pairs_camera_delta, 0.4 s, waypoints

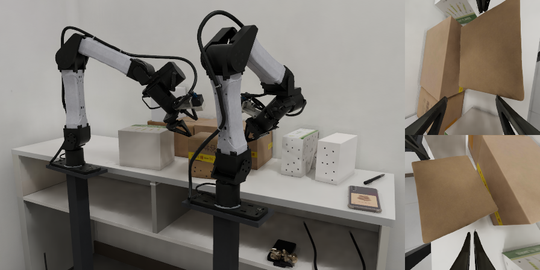R 143 14 1111, -47 56 68, 69 -25 68, 4. L -38 -33 1171, 64 65 42, -27 70 -66, 77. Camera 370, 0 -98 -20

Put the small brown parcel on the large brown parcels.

R: position x=+1 y=+12 z=+2 rotation rx=+0.1 ry=+0.0 rz=-0.1 grip=-1 | L: position x=+8 y=-2 z=-2 rotation rx=-0.5 ry=+0.5 rz=-2.6 grip=-1
